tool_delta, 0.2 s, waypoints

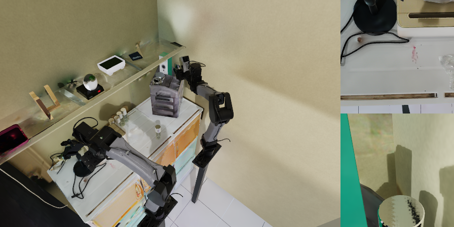R 55 668 1024, -51 6 86, 86 1 51, 60. L -297 693 403, -33 89 32, 67 -2 74, 92. Camera 946, 0 73 68, 100 0 0

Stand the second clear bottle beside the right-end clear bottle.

R499479439501501500501 L500500500500500500501
